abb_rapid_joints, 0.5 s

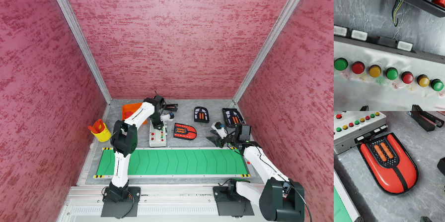R joints -6 65 36 -18 -47 -40, 292 -210 163, 54 67 -51, 79 -61 4, 50. L joints -24 122 108 -71 7 50, 388 109 111, 3 -16 -99, -96 -27 1, 40. Camera -120 67 892, 64 -1 -77, -1 -100 1
T_ROB_R: MoveAbsJ [-5.5,64.8,35.7,-17.8,-46.6,-39.9], vmax, fine, tool0;
T_ROB_R: g_MoveTo 49.9;
T_ROB_L: MoveAbsJ [-23.8,122.1,107.9,-70.5,7.3,50.1], vmax, fine, tool0;
T_ROB_L: g_MoveTo 39.6;

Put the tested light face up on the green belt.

T_ROB_R: MoveAbsJ [1.8,108.3,71.4,-42.2,-39.9,-74.7], vmax, fine, tool0;
T_ROB_R: g_MoveTo 50.4;
T_ROB_L: MoveAbsJ [-25.6,131.5,111.2,-59.8,26.0,69.4], vmax, fine, tool0;
T_ROB_L: g_MoveTo 40.0;
